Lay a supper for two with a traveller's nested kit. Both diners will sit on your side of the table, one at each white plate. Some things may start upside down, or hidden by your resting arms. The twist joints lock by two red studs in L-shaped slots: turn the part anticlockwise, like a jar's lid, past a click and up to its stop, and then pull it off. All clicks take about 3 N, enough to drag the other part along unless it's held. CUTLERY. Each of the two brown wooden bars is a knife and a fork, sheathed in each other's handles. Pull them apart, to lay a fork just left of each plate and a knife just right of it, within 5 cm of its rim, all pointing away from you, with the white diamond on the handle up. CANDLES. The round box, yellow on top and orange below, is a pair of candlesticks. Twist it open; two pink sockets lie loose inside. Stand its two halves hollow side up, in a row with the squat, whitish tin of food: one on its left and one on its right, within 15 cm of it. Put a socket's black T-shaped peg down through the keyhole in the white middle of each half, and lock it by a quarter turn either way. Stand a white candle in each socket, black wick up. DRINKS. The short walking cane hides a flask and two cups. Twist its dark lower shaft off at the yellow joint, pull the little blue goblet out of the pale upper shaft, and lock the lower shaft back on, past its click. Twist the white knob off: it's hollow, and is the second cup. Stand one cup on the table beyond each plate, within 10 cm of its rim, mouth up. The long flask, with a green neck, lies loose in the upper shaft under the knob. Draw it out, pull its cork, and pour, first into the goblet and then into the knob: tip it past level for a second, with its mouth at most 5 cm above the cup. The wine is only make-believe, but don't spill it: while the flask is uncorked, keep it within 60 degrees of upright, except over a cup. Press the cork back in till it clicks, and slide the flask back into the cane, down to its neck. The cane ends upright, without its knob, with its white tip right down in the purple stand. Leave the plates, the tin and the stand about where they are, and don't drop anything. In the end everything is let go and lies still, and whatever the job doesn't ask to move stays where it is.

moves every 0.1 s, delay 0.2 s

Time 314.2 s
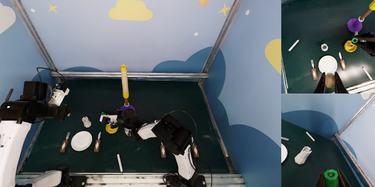C550 R447680364408508539526436573022 L418649347514583554597499477018

R465498507505497502490 L483514502496491501490
R458499509505496502490 L479516501496489501490
R466498505504496502490 L483514501496491501490
R470498503504496501490 L485515501496492501490
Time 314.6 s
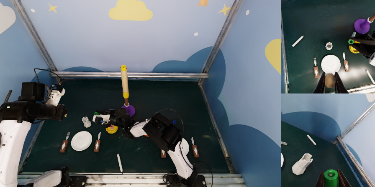C550 R437683366407506536524435572022 L413651348509584554599499485018

R473497503504497501490 L487514501496493501490
R473496505505497502490 L487515501496493501490
R476496503504498502490 L488514501496494501490
R480496502504498501490 L489513501496494501490
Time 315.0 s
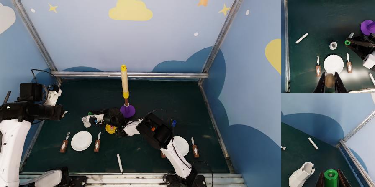C550 R428685368405505532521434572022 L409653348504585553600500492018

R484494501503499501490 L491512501496495501490
R486492502503499501490 L492512500496496500490
R487492502503499502490 L493513500496496500490
R486492502504499502490 L493513499496496500490
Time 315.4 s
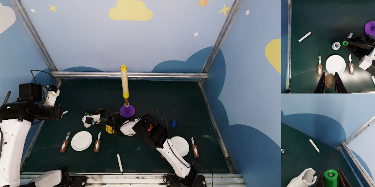C550 R424687368405504530520433572022 L407654349502585553600501496018

R486493502503499502490 L493513500496496500490
R487493501503499502490 L493512500496496500490
R490491501503500501490 L494511499496497500490
R493490501503500501490 L496511499496498500490
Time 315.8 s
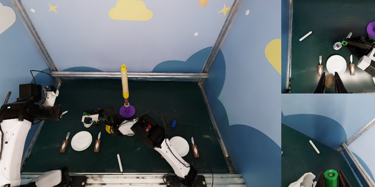C550 R421688369404503529519433571022 L406655349500585553600501498018

R494489501503500501490 L497511499496498500490
R495488501503500502490 L497510499496498500490
R495489501503500502490 L497510499496498500490
R495489501503501502490 L498509499496499500490
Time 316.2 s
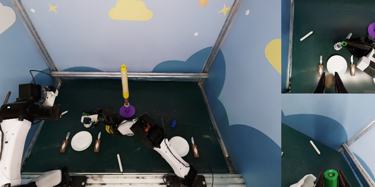C550 R420688368404504528518432571022 L405655349500585553600501499018

R496491501 L498506498
R497494500 L499502498
R499498500 L500501498
hold
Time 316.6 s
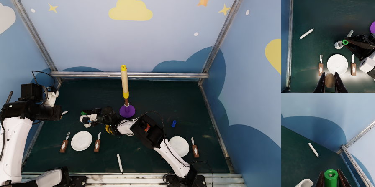C550 R419686368404502528519431570022 L405657349499587550600501500018

R501499502
R501499502
R501500502
hold
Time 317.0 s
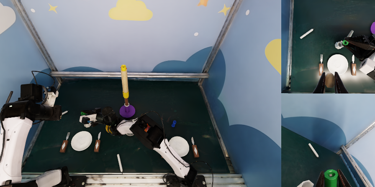C550 R419686368404501528519431570022 L405657349499587550600501500018

hold
hold
hold
hold
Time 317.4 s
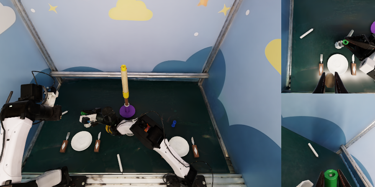C550 R419686368404501528519431569022 L405658349499587550600501500018

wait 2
R500504500503500499490
R500507500506500498490
R500510500508500497490
R499510500509500498490
